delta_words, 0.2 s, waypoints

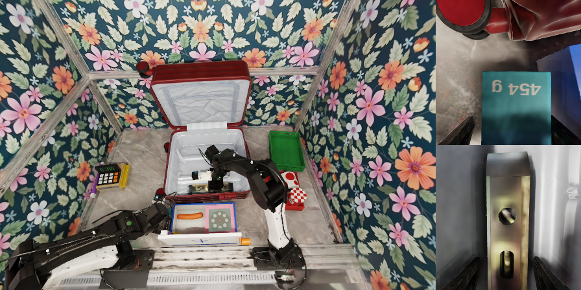R -49 858 439, -33 94 -10, -5 9 99, 61. L -266 848 274, 8 90 43, 98 0 -18, 79. Camera 897, -1 77 64, 100 2 0

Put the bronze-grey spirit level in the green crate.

R up 1 close 18 L right 0 tipaway 0 close 11
